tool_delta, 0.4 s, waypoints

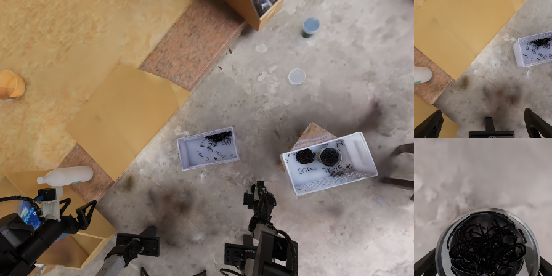R 92 982 -210, 0 92 39, 100 1 -3, 93. L -503 553 -170, 2 89 46, 100 -1 -1, 93. Camera 1021, -16 99 6, 99 16 0

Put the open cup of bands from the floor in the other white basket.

R514503509499506499498 L500500500
